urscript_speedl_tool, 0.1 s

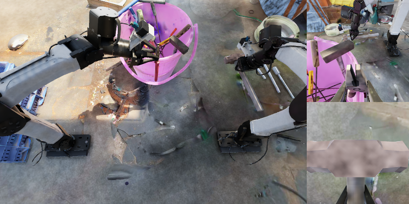R 428 639 431, -7 95 29, 98 1 20, 21. L 7 435 349, 93 35 7, 5 7 -100, 30. Camera 745, 0 93 36, 100 0 0

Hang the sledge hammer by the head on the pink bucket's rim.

speedl(in_tool([0.063, -0.066, -0.078, 0.26, 0.23, -0.19]), a=5) # right
rq_move(255) # right
speedl(in_tool([0.093, -0.017, -0.014, 0.08, 0.23, 0.21]), a=5) # left
rq_move(112) # left
